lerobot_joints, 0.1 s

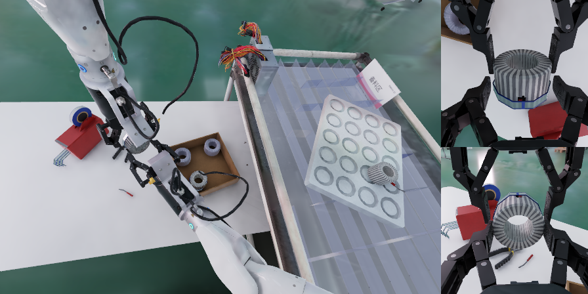R joints 29 -78 -58 71 49 -26 -129, 428 127 198, 79 60 -15, 60 -80 0, 62. L joints -119 76 104 -51 83 79 13, 447 143 196, 0 0 -100, -61 79 -1, 77. Camera 147 -4 717, 46 -18 -87, -9 -98 15
{"right_j1.pos": 29.0, "right_j2.pos": -77.8, "right_j3.pos": -57.5, "right_j4.pos": 71.3, "right_j5.pos": 48.9, "right_j6.pos": -26.5, "right_j7.pos": -128.8, "right_grip.pos": 63, "left_j1.pos": -119.3, "left_j2.pos": 75.9, "left_j3.pos": 103.5, "left_j4.pos": -51.2, "left_j5.pos": 83.3, "left_j6.pos": 78.9, "left_j7.pos": 12.6, "left_grip.pos": 78}

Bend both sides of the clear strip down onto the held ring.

{"right_j1.pos": 28.9, "right_j2.pos": -77.6, "right_j3.pos": -57.4, "right_j4.pos": 71.4, "right_j5.pos": 49.1, "right_j6.pos": -26.1, "right_j7.pos": -128.9, "right_grip.pos": 45, "left_j1.pos": -119.6, "left_j2.pos": 75.9, "left_j3.pos": 103.4, "left_j4.pos": -51.0, "left_j5.pos": 83.1, "left_j6.pos": 79.2, "left_j7.pos": 12.7, "left_grip.pos": 80}
